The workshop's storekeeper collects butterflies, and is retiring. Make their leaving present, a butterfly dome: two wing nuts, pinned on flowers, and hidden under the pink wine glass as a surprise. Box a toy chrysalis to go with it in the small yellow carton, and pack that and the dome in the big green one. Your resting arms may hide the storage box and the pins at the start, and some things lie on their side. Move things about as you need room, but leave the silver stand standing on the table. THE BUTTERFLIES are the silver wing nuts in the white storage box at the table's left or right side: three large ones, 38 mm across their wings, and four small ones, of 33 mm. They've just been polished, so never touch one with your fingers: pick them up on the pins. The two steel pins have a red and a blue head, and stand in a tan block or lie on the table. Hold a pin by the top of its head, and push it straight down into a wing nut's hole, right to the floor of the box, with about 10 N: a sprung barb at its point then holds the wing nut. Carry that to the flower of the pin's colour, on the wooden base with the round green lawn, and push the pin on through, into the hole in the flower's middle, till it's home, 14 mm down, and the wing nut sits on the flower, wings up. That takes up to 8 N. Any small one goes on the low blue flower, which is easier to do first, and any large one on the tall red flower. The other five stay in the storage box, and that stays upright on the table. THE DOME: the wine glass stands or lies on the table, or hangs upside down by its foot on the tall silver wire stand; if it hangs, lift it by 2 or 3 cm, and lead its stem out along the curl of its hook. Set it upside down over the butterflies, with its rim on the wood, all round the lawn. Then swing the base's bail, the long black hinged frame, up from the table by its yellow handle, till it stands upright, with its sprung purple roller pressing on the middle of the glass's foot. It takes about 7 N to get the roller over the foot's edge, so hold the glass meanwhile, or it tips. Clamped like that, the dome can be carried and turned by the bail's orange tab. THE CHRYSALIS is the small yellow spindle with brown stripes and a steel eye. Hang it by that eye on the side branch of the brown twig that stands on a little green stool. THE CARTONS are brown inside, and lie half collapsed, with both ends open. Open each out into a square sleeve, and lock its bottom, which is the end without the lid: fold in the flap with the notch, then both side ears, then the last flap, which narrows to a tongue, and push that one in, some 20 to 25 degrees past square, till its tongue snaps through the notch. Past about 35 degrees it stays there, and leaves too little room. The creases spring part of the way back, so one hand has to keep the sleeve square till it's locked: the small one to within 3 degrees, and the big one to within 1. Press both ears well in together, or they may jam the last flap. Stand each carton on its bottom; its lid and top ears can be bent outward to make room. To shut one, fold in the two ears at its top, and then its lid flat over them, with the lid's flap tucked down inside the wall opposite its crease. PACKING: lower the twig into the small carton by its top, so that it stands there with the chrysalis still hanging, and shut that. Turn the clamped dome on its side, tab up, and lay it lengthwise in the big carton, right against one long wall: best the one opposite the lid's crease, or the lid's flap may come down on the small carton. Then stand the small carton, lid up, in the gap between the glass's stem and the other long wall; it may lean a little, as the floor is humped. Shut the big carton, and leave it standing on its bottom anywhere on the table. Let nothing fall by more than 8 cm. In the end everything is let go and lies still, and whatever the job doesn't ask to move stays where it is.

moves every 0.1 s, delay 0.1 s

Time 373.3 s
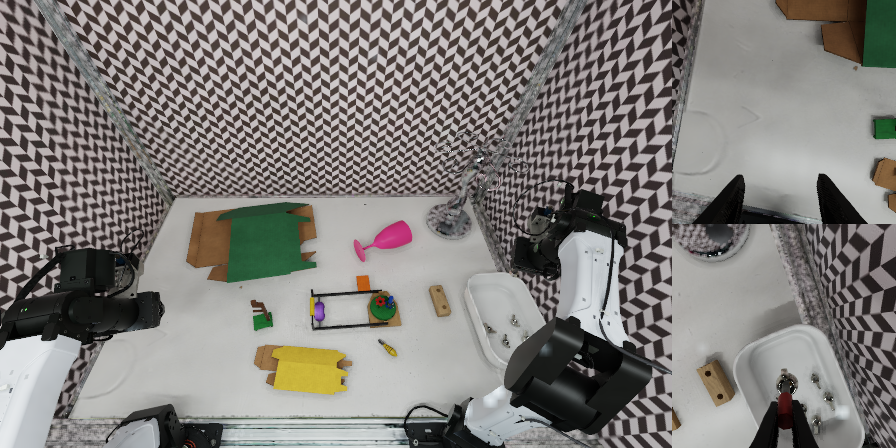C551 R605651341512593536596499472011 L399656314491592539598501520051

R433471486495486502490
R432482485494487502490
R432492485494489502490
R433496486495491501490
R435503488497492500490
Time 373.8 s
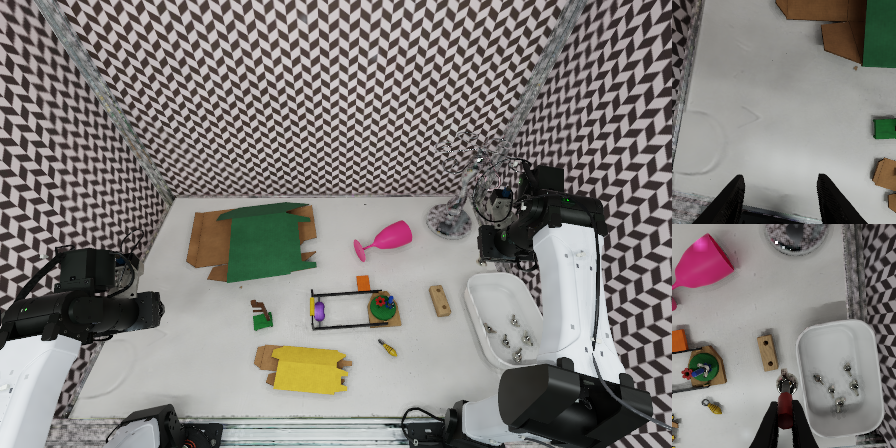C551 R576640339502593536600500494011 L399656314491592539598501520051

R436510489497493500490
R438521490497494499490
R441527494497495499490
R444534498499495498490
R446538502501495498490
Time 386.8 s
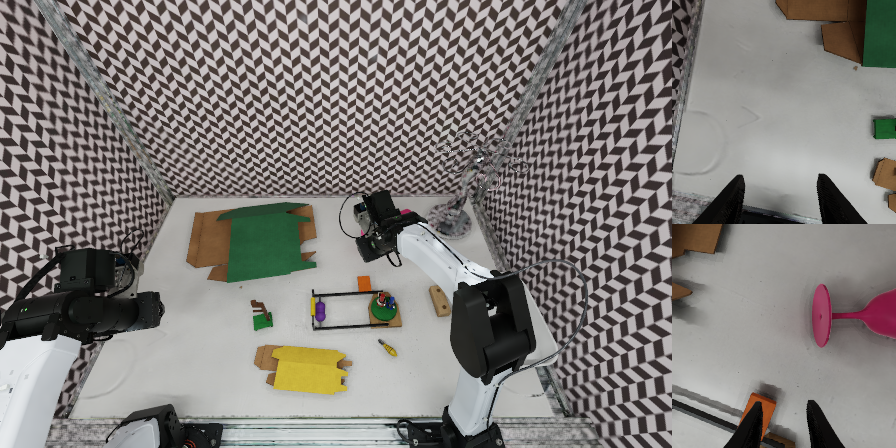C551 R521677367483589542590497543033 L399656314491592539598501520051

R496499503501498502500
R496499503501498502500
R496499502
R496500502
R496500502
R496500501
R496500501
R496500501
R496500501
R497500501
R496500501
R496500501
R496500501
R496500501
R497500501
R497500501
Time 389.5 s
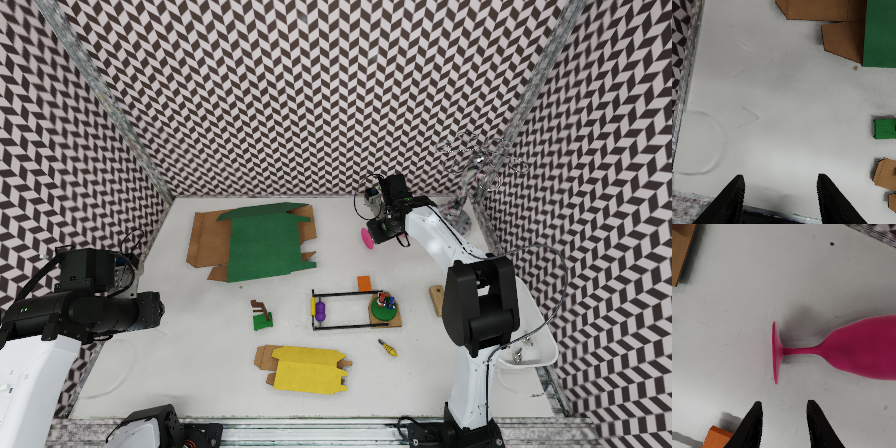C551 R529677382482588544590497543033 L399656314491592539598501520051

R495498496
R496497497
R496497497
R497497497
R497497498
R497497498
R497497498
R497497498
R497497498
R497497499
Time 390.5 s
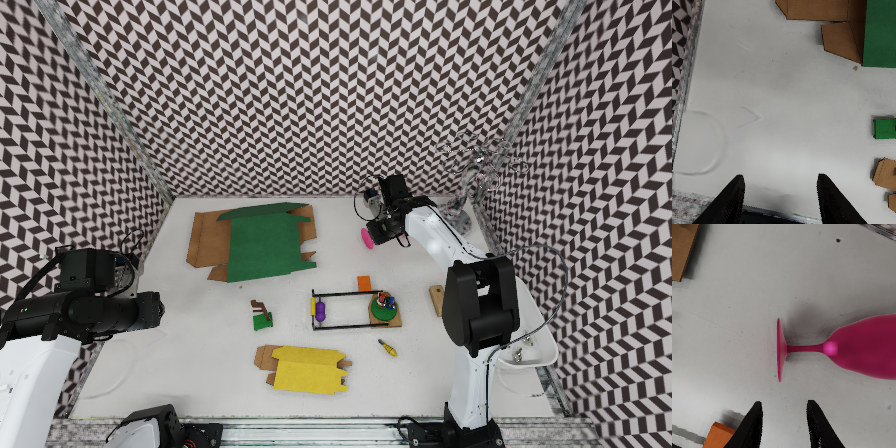C551 R529677381481588543590498544033 L399656314491592539598501520051

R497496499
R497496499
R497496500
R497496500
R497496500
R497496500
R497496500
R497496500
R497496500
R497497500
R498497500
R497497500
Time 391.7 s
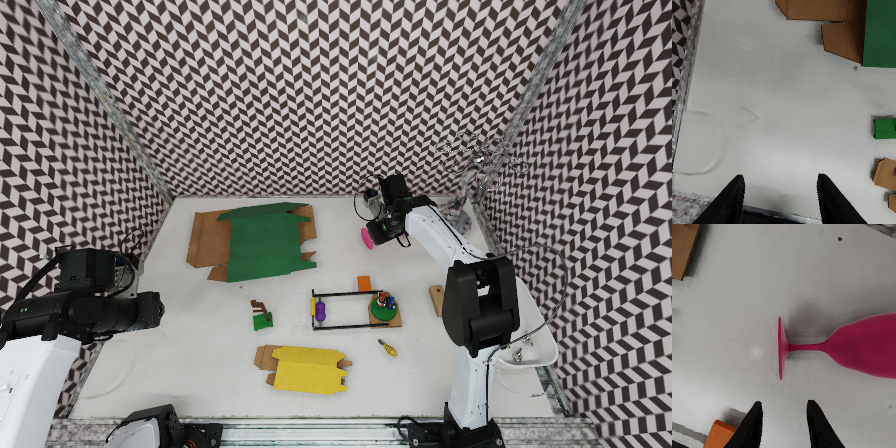C551 R529677381481589542589498545033 L399656314491592539598501520051

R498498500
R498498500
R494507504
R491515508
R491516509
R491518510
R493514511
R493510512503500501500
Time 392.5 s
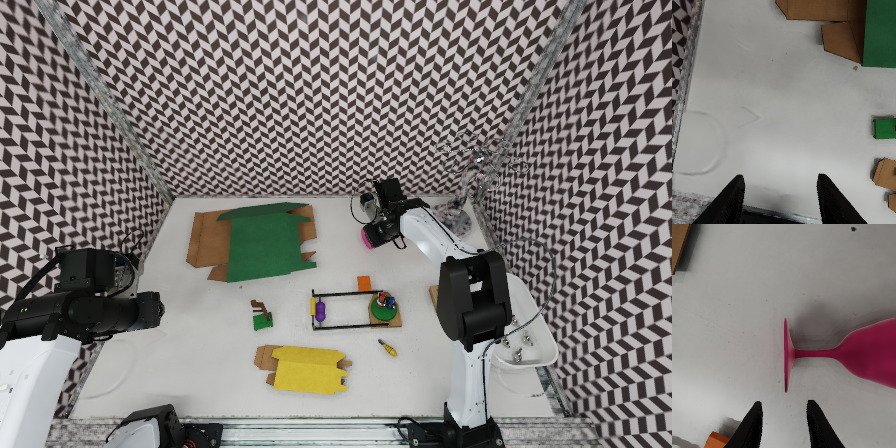C551 R526683382481589540589499546033 L399656314491592539598501520051

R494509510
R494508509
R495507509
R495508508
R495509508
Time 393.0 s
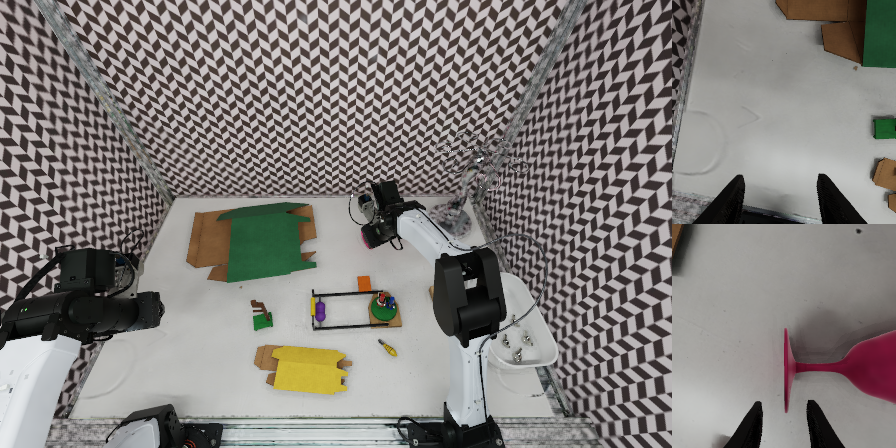C551 R526686384480589541589498546033 L399656314491592539598501520051

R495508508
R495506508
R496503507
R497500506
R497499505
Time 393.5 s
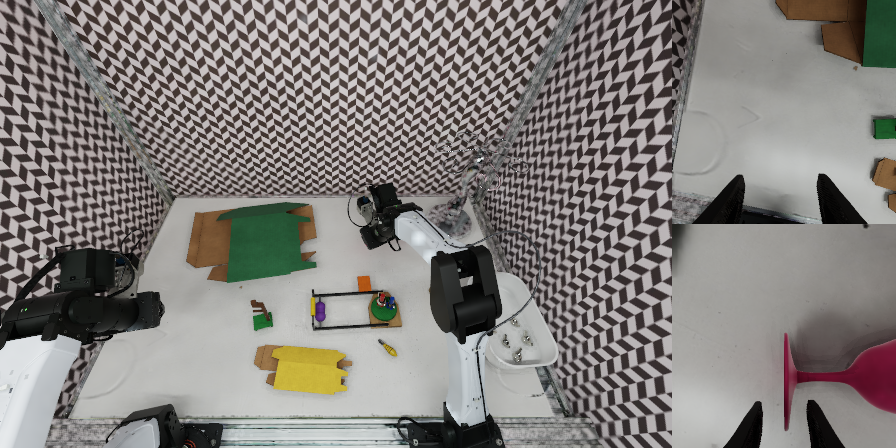C551 R525689385480589541589499546033 L399656314491592539598501520051

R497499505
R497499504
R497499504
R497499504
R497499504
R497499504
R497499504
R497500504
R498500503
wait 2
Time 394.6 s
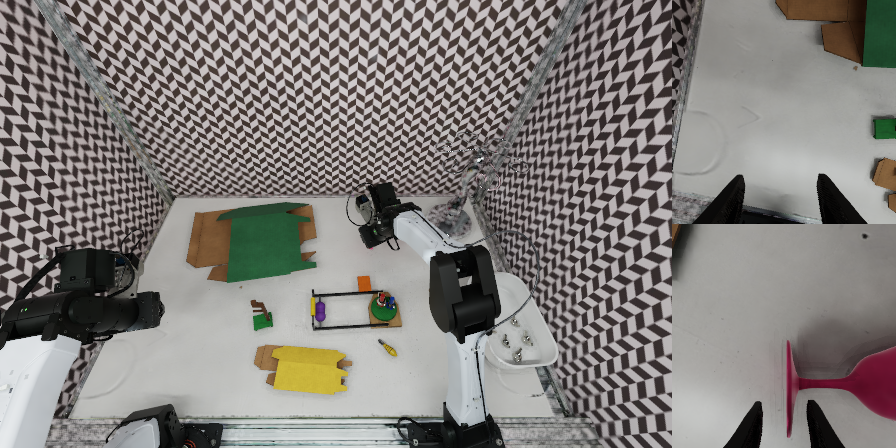C551 R524688386480588542588498547033 L399656314491592539598501520051

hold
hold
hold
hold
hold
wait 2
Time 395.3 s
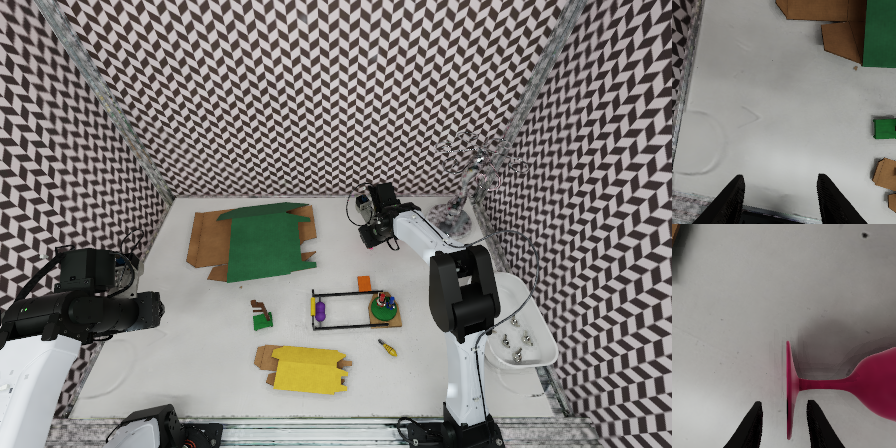C551 R524688386480588542589498546033 L399656314491592539598501520051

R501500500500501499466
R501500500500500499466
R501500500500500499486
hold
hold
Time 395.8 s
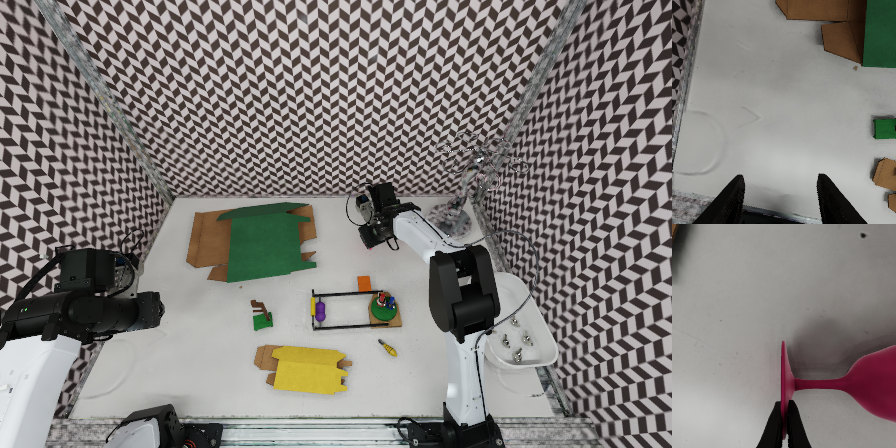C551 R524688386480588542589498546005 L399656314491592539598501520051

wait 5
R498492497 L507490501500501499500
R497483495 L515481502
R494466491 L534471506499503498500
R492451488 L549466507499502497500
R495437485500502505496 L558475506497500497494
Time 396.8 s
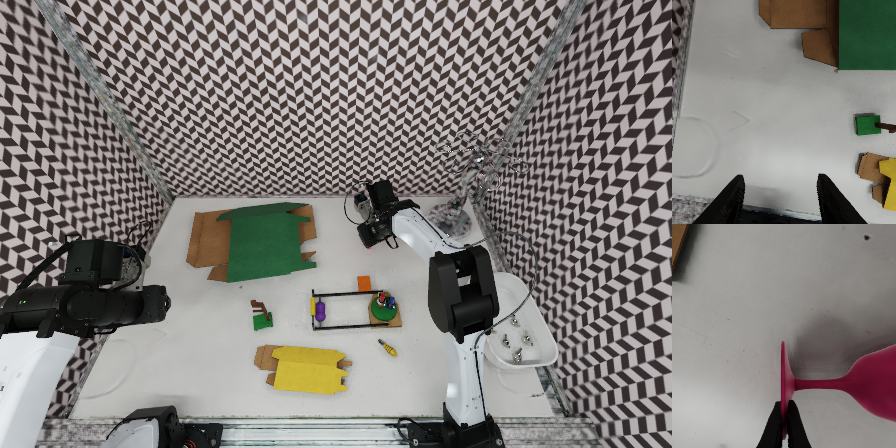C551 R522686386480589541588498547005 L407650316496591541599499514051

R500426482499503510496 L558485504496496498494
R506419476497506519496 L557496504495493499494
R507417470494506527496 L556501507496492499500
R511422461491507533496 L556505509498491499500
R511427455490507536496 L557508511500492499500
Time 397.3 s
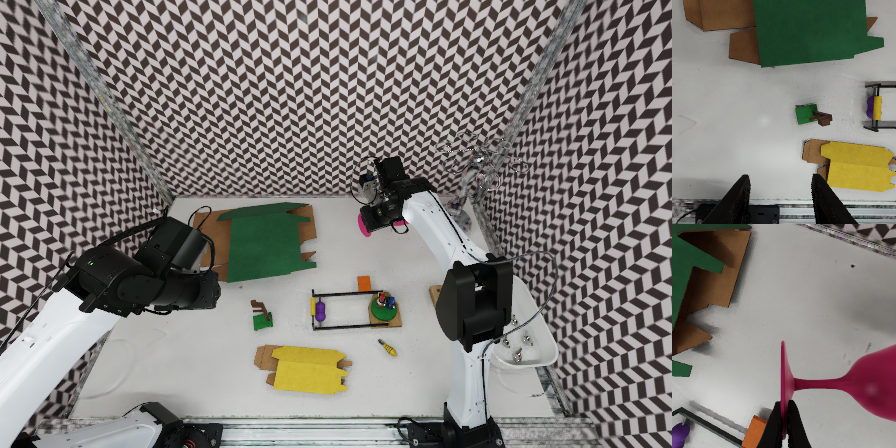C551 R523660380466585540590517541005 L438646319502593535600495505044

R507433446489506538496 L558513513501493499500
R504438440488505540496 L560517517502494498500
R504446434487505543496 L559522518503495498500
R506451433487505545496 L560526519503496497500
R506457431488505548496 L557532518504497497500
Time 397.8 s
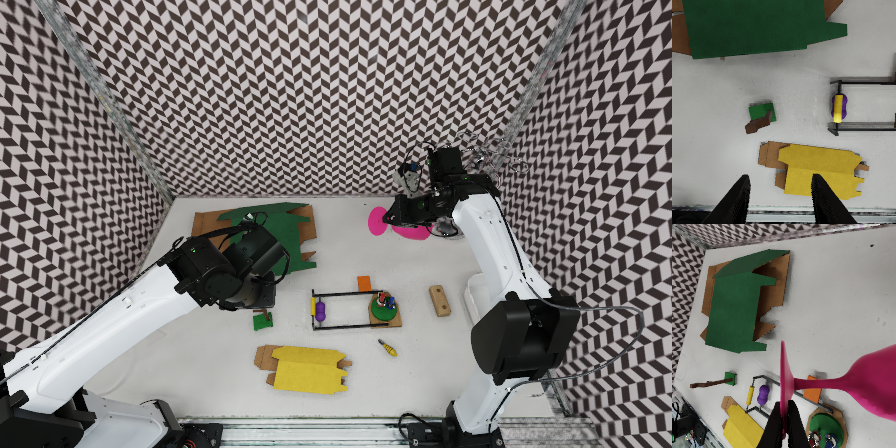C551 R530641361437569535577559524005 L462656322502595531600496506044

R505458433490505550496 L555537518504498497500
R504465437492505552496 L545539516504498497500
R504469442493505553496 L536541514504499497500
R502476454495504549496 L524535510503499498500
R501479464497502544496 L517529508
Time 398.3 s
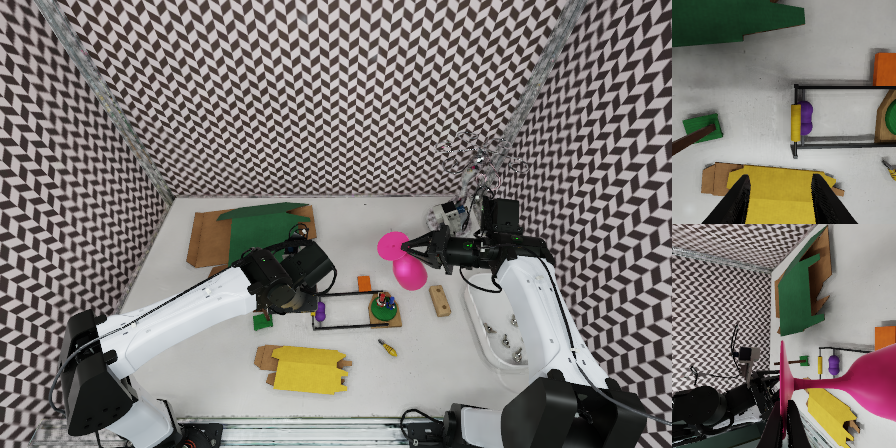C551 R536638338414531541533594499005 L479671326506595532600492505044

R499478476501499535496 L511517506
R500477483504498527496 L506511504
R499478485505496519496 L501507501
R498480483506495513496 L499507500
R497479482507495507496 L498508499
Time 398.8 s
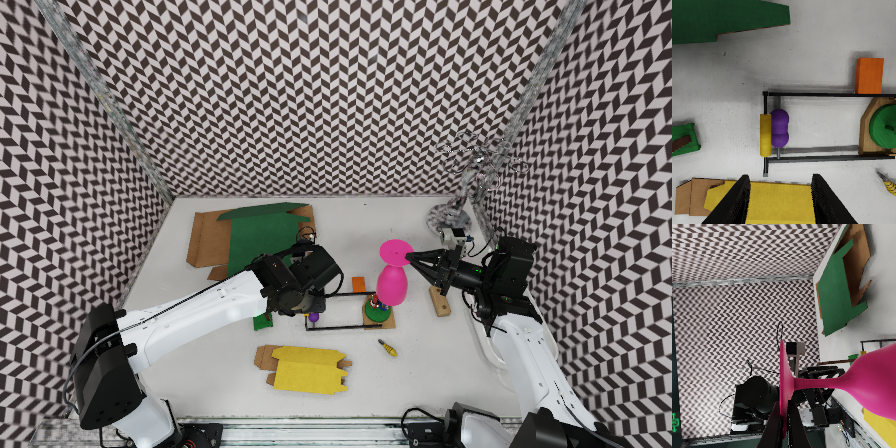C551 R537638336411505546502600493005 L482674328508594534599489505044

R497479484508495503496 L498508499500499503500
R497483486507496500496 L498508499500499503500
R498490488505497500496 L497508498500499503500
R499494490504498499496 L497508498500500503500
R499495491504499499496 L497508498500500503500
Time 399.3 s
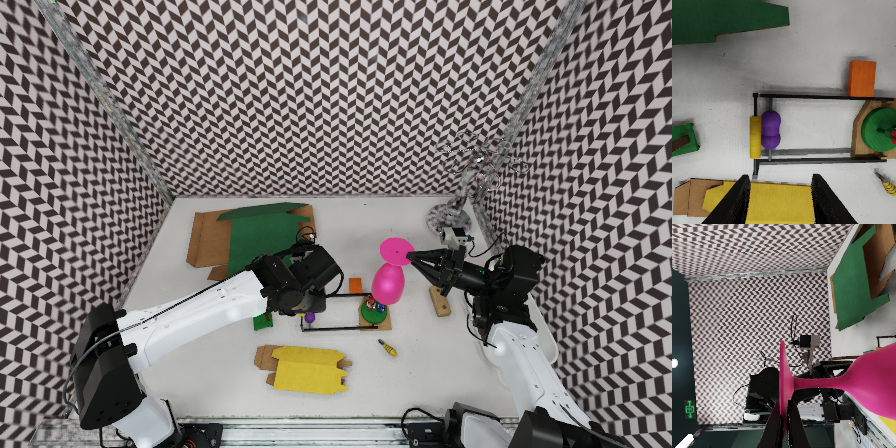C551 R536634334410501543499600496005 L482674328509594534599489506044

R500496492504499499496 L497507498500500503500
R500496492504499499496 L498506499500500503500
R500497492504499499496 L498506499500500503500
R500497492504499499496 L498506499500500503500
R500497492504499499496 L498507498500500503500
